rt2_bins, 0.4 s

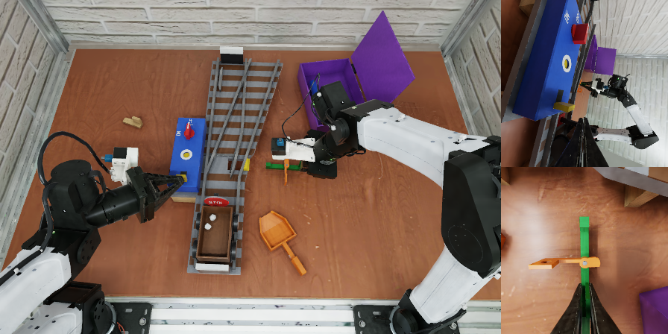R 334 -121 31, 9 31 -95, 100 -6 8, 9. L 250 153 128, 52 -80 -30, 18 -25 95, 0. Camera -6 6 716, 44 0 -90, 1 -100 0

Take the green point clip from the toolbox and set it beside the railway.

0 127 128 126 128 128 128 255 128 128 128 128 128 128 255
